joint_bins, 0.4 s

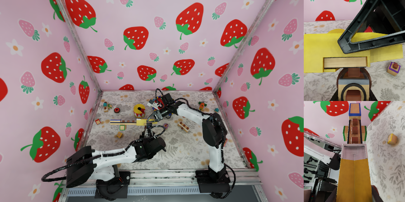R joints 34 119 92 -28 -72 5, 293 93 203, -39 88 -26, 57 1 -82, 38. L joints -67 74 39 -16 -57 -43, 239 92 170, 91 0 -42, -2 -100 -5, 31. Camera -114 86 904, 63 -2 -78, -2 -100 2

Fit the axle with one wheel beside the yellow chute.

128 127 128 128 129 128 0 130 128 127 131 128 129 0
